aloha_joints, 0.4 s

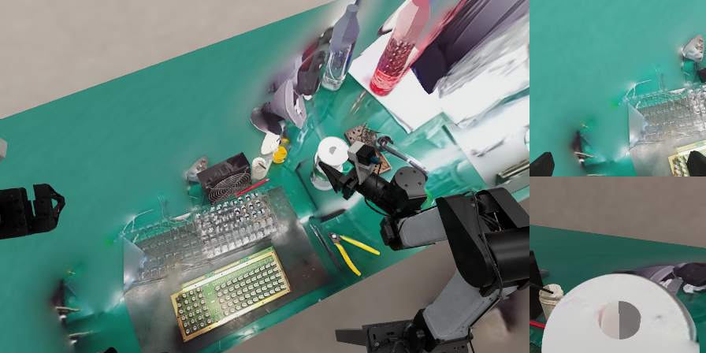R joints 3 110 27 75 -37 -6, 404 -186 124, 76 64 -9, 65 -76 3, 58. L joints 14 75 96 -83 6 11, 271 360 320, 48 1 -88, 3 -100 1, 94. Camera 56 9 817, 41 -4 -91, -11 -99 0
[0.246, 1.316, 1.672, -1.442, 0.111, 0.187, 1.00, 0.058, 1.914, 0.479, 1.316, -0.638, -0.111, 0.61]

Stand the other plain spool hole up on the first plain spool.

[0.246, 1.316, 1.672, -1.442, 0.111, 0.187, 1.00, 0.040, 1.914, 0.474, 1.394, -0.643, -0.118, 0.19]
